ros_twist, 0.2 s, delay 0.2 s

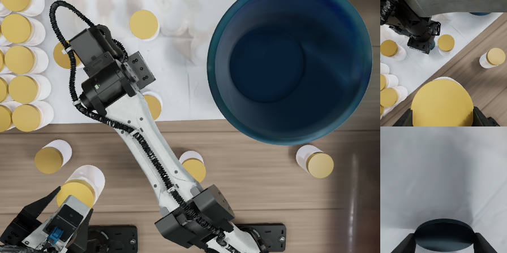R 395 86 24, 3 -1 -100, 51 -86 2, 55. L 213 145 310, 47 -35 -81, -63 -77 -3, 54. Camera 431 -17 855, -18 -3 -98, 0 -100 3

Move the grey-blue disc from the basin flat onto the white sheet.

right_twist: {linear: {x: 0.002, y: -0.002, z: 0.001}, angular: {x: 0.00, y: 0.01, z: 0.00}}
right_gripper: {position: 0.042}
left_twist: {linear: {x: 0.000, y: 0.000, z: 0.000}, angular: {x: 0.00, y: 0.00, z: 0.00}}
left_gripper: {position: 0.042}
